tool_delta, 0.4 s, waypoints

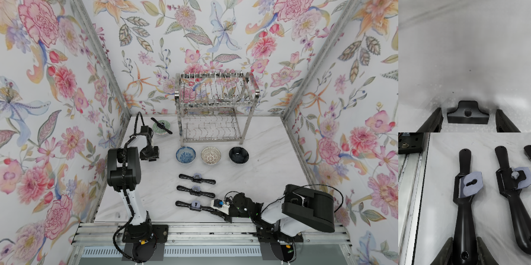R 76 874 213, -84 52 15, 17 -2 99, 26. L -274 873 502, -2 99 15, 99 0 14, 59. Camera 887, 1 78 63, 100 -1 0

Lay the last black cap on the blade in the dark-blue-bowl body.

R498499500500499501474 L499500501500500500472
